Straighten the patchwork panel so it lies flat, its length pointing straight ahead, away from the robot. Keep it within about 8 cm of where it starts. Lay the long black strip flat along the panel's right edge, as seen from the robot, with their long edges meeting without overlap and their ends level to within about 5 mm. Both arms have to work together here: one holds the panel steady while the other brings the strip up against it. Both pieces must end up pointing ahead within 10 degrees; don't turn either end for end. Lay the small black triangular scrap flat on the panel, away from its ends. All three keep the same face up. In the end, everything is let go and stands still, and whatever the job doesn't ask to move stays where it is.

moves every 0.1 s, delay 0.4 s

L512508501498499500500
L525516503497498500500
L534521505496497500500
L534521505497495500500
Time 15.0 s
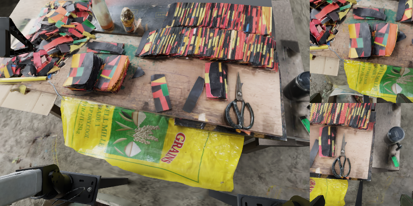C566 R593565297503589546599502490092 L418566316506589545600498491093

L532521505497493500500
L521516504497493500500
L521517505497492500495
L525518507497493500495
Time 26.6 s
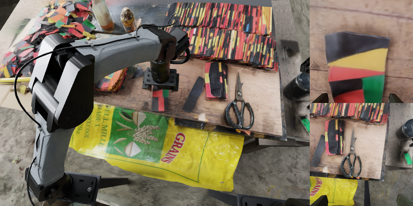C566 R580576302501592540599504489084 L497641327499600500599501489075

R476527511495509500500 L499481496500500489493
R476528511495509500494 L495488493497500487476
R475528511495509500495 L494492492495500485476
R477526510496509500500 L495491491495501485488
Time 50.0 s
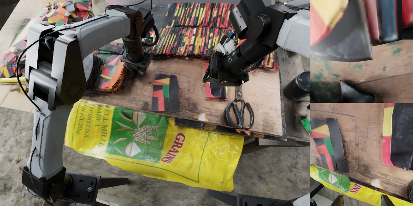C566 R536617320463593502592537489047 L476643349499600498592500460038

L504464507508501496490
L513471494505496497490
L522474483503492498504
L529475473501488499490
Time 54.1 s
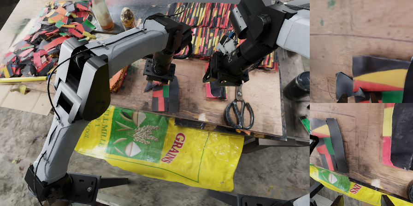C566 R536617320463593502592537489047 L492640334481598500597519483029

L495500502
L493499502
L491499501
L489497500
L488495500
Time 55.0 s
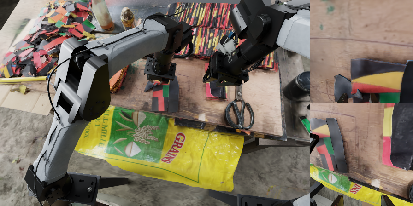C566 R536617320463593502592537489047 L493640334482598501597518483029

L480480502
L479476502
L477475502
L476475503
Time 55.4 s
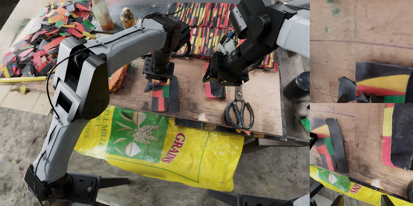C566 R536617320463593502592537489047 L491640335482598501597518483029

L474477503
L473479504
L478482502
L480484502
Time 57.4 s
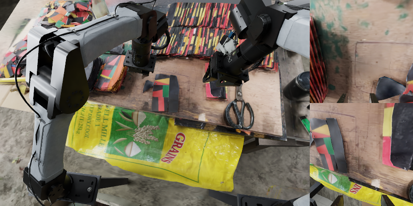C566 R536617320463593502592537489047 L476635339480598499597519483028

L499502498
L500502498
hold
hold
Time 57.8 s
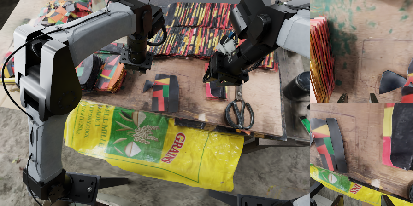C566 R536617320463593502592537489047 L474631340482598501597518483028

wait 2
L511500495499501496513
L522500492498501492513
L529501489497501487517
L533501488497501484511
L532502486496502483515
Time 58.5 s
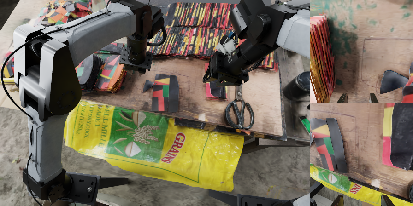C566 R536617320463593502592537489047 L474632339482598500597518483031

L530501487496502483510
L526503489496502483505
L522505490495503482500
L516507491496503487500
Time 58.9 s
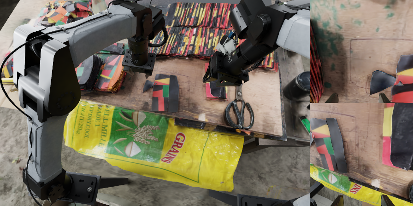C566 R536617320463593502592537489047 L479633338491600499598509483053

L513508492497503491500
L508505496498501494500
L507503498499501496500
L506504499499501496500
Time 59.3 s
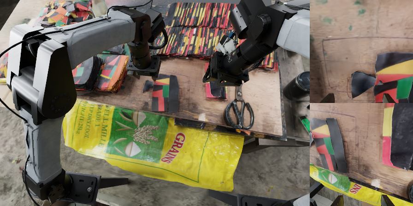C566 R536617320463593502592537489047 L485636336505600497598494481060

L506506499499501497500
L505508498499501497500
L505510498499500497500
L504508497498500498500
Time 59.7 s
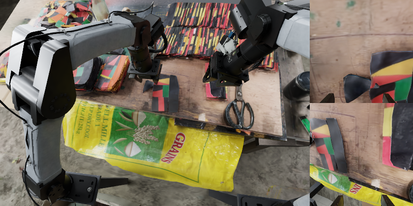C566 R536617320463593502592537489047 L486639335509600496598490480060

L504505497498500498500
L505503498498500498500
L504504498498500498500
L505503498498500498500
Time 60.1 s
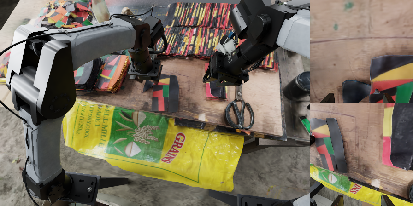C566 R536617320463593502592537489047 L486641335509599497597490480060

L505503498498500498500
L504503499
L503503499
L502503500
L502503500
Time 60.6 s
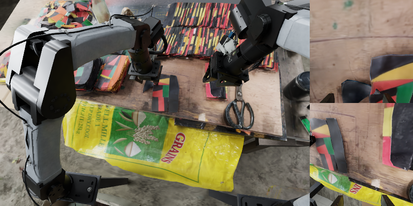C566 R536617320463593502592537489047 L487641335510599496597489480060

L501503501
L501503501
L501503501
L501502501
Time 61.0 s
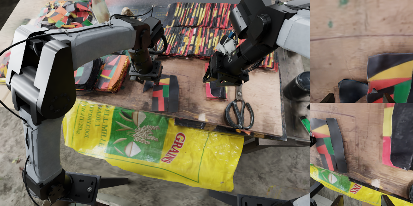C566 R536617320463593502592537489047 L487641334511599495597488480060

hold
L501499502
L501499502
hold
hold
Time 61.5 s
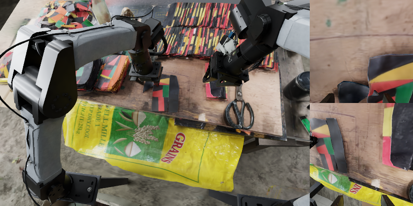C566 R536617320463593502592537489047 L487642334511599494597488480060

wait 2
L500501502
L500502503
L500502503500500500495
L499503502500500500495
L499502502500500500494
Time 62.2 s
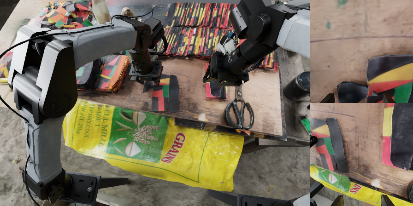C566 R536617320463593502592537489047 L487642334511599495597488480060

L498501501
L498501501500500500488
L498500501500500500489
L498500500500500500494
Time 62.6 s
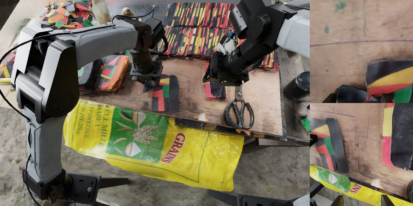C566 R536617320463593502592537489047 L488642335512599495597488480055

L498500500500500500495
L498500500500500500495
L498500500500500500505
L498500500
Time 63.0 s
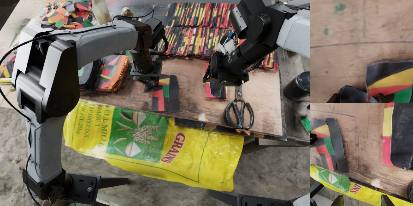C566 R536617320463593502592537489047 L488642335512599495597488480048

L498500500
L498500499
L498501499
L498501499
L498501498
L498501498
L499501497
L499500498
L499500498
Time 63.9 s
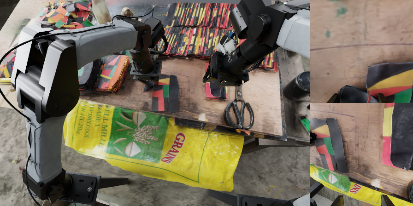C566 R536617320463593502592537489047 L488643336512599496597487480048

L499500498
L499500498
L499500498
L499500498
L499500498
L500497499
L501493500501500499500
L502489502
L502485502502500498500
L503481504504500497500
L504478505505500496500
L504478505504500497500
L505479507504500497500
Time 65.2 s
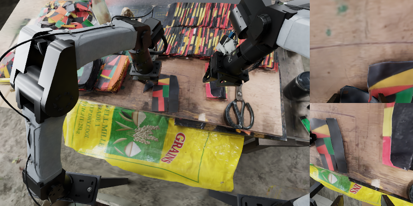C566 R536617320463593502592537489047 L488643336512599496597487480048

L505482507504500497500
L506482508504500497500
L505482507504500497500
L506482508504500497500
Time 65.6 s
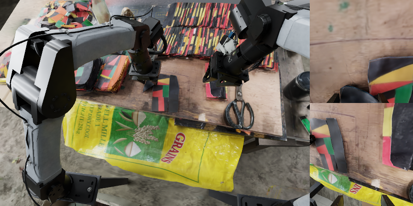C566 R536617320463593502592537489047 L487641335512599496597487480048

L506483508504500497500
L505485507504500497500
L504490505503500498500
L502496502
hold
L500502500
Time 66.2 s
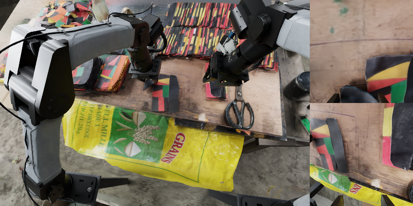C566 R536617320463593502592537489047 L488638336514599498597486479048

L500502500
L500502500
L500502500
L500502499
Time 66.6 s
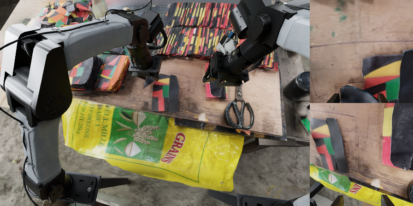C566 R536617320463593502592537489047 L488636337515599500597486479048

L500502500
L500502500
L500502499
L500502499
L500502499
L500502499
L500502499
L500502499
L500502499
R495500497502503503500 L499501499498495501500
R489500495504507505500 L499499498496491502500
R482499489505511509500 L500497498494484504500
R475494484507514513500 L501498499493479505500
R469493482507516516493 L501503498492476506500
R469495480505517516493 L499507497491474507500
R471499480503518516494 L499507496491474508500
R473502481503518516500 L500506496492473508500
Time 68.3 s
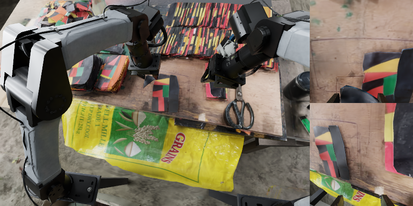C566 R534619321459591512590542485047 L488633336513599498598486488048

R475503483503519516495 L501506496492473508500
R478505485503520515500 L501507495491473508500
R480507488503520514495 L502508494491474508500
R482508490503521514500 L503508493491474508500
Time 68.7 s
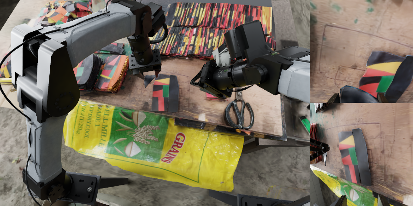C566 R522618318446578533576561479038 L488631336509599491598493517048

R484509492503521513495 L503508493491474508500
R485510493503521513500 L504508492491474508500
R486512496504522513500 L505508491490473508500
R488520497503522512500 L505509490490473507500
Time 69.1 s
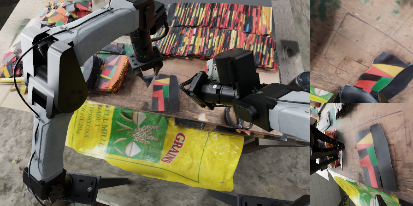C566 R514618315441565547562574475032 L487630335505599485592501539048

R491527498502522511500 L505509490490473507500
R493526500502522510500 L505509490490475507500
R500521500500518506500 L504510492492481506500
R502519500500516505500 L504511494494485505500
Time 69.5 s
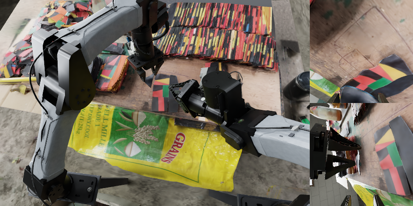C566 R505617314439548563543587476028 L487629333503598478579511561048

R501514502502514506500 L502511494494488504500
R499516500502512505500 L502510494494490504500
R500516499501511504500 L502510494494491504500
R501510500501509502500 L501511495495494503500
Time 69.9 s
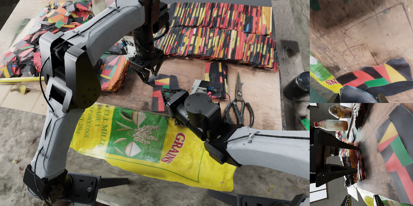C566 R499622315445537575527593474028 L488628331504596473563519575048

R500508500501508502500 L501511496496496502500
R497505502503508504500 L500511496497497502500
R494504502504508505500 L500511496497498502500
R495505502503506503500 L500511496497499502500
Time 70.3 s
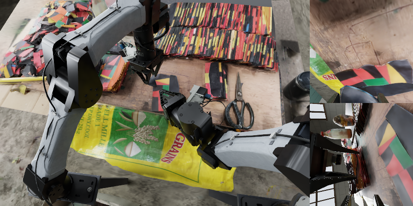C566 R498625315451531581519595475028 L488628331504595470555522580048

R498503501501505502500 L499511496497499502500
R500501501501503501500 L499510496497500502500
L499507497
L500504498
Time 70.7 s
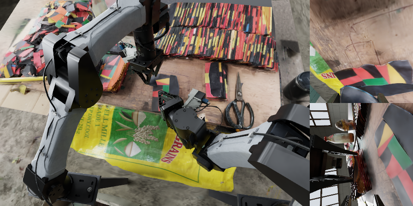C566 R496627315455527585513596476028 L489628330505595470553523581048

R499502499
R499501499
hold
hold
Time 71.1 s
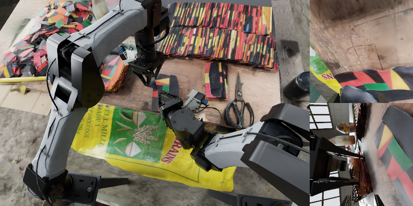C566 R497627316457526587512597477028 L488631330504594467552526581048

hold
hold
hold
hold
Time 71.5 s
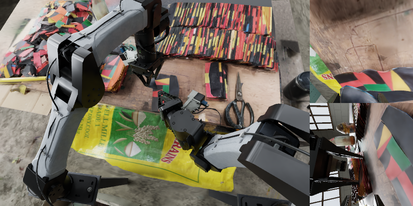C566 R496627316458526587512597477028 L488631330503594467552526581048

hold
R497500503500500500494
R494500507500500500494
R492501511499500500491
R493504512499500499494
R496505510
R498506508
R498506508
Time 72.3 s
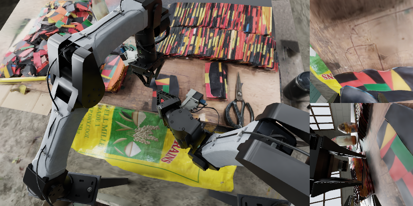C566 R494626318458524587510597478020 L488631330503594467552526581047

R498505509
R500505508
R500505508
R500506508
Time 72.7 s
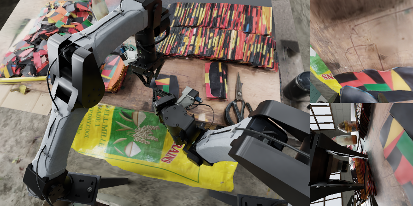C566 R492627320458524587510597478017 L488631330503594467552526581047

R501506506
R502505504
R502505503
R502504503
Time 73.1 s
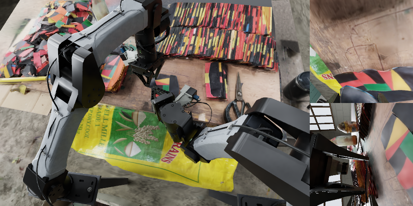C566 R491627322458524588510597478017 L488631330503594467552526581047

R502504503
R503504502
R502503502
R501502501
hold
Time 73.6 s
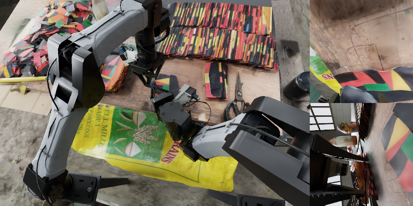C566 R490627322458524587510597478017 L488631330503594467552526581047

hold
hold
R500501500500500499494
R501501500500500500494
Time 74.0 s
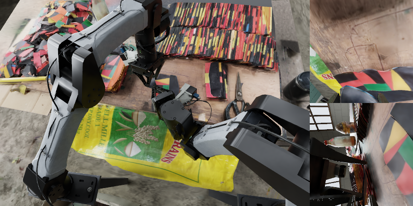C566 R491628323458525587511597477017 L488631330503594467552526581047

R500501500500500500492
R500500500500500500493
R500500499500500500495
hold
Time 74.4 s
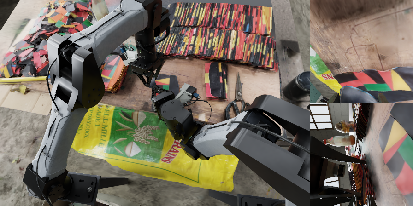C566 R491629323457526587512597477012 L488631330503594467552526581047

hold
L500499500500500500514
R500500499500500500504 L500499500500500500513
L500499501500500500507
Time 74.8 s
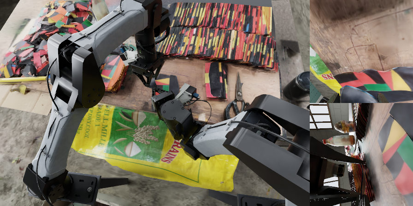C566 R491629323457526587512597477003 L488631329503594467552526581047

L500499500
L501500501
hold
L501496502502500499500
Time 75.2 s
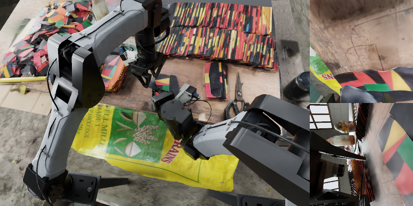C566 R491629323457526587512597477003 L488631329503594467552526581060

L502493502
L502484503504500497500
L503476504506500495500
R501500500500499497500 L498468510511506497500
R502499500500497493500 L492460516516511498500
R501498499501494486500 L487454522521516499500
R500492500502491482500 L483451525524519500500
R499483501504490481500 L481451527525521501500
R497476503505489482500 L480455525523520503500
